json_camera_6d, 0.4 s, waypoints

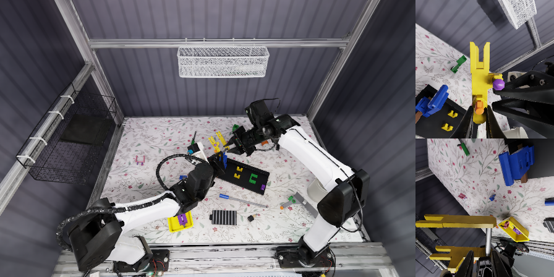R 79 36 773, -65 35 67, 52 85 7, 24. L 44 64 771, 41 -59 70, 64 -35 -68, 16. Camera 872, 0 -63 -78
{"right": {"position": [0.079, 0.036, 0.773], "rotation": [0.545, -0.400, 0.737, 0.524, 0.849, 0.073], "gripper": 0.024}, "left": {"position": [0.044, 0.064, 0.771], "rotation": [-0.647, -0.726, -0.234, 0.643, -0.354, -0.679], "gripper": 0.016}}

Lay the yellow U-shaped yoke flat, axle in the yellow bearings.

{"right": {"position": [0.073, 0.045, 0.788], "rotation": [0.563, -0.390, 0.729, 0.514, 0.856, 0.061], "gripper": 0.024}, "left": {"position": [0.044, 0.065, 0.772], "rotation": [-0.643, -0.731, -0.230, 0.647, -0.358, -0.673], "gripper": 0.000}}
